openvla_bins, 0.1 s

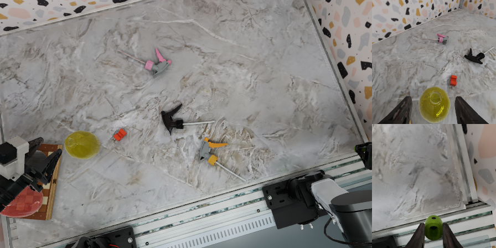R 512 71 688, -2 -16 99, 100 0 2, 23. L -334 58 577, 45 -68 57, 87 49 -11, 53. Camera 764, 0 -18 -98

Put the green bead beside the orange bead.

128 128 128 128 128 128 45 128 128 128 128 128 128 147
